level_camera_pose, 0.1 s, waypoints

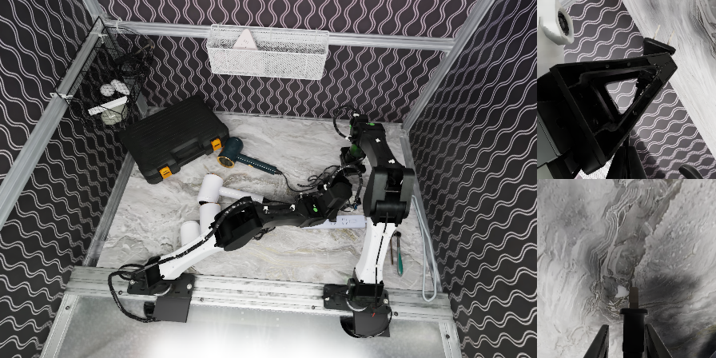R 297 907 574, -3 100 8, 13 8 -99, 29. L 254 853 545, 32 16 93, -54 84 4, 4. Camera 988, 1 86 51, 100 -1 0
R574727394497600508513508401029 L563713386532516593446584504004

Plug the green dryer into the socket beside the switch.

R575727394497600507514507401028 L563713387532515594447585504000
